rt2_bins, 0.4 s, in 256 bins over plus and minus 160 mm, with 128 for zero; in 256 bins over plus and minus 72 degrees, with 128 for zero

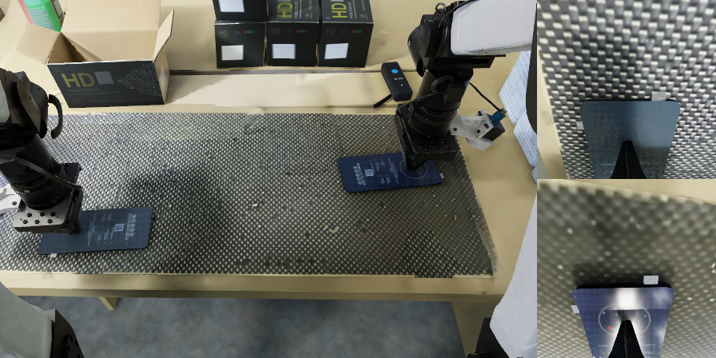R 365 -219 16, 1 1 -100, -100 -9 -1, 0. L 239 304 16, -1 0 -100, 100 8 0, 0. Camera -90 2 559, 61 2 -79, 2 -100 -1

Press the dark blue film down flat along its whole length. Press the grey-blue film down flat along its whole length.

0 131 115 154 128 127 129 255 129 143 152 128 128 128 255
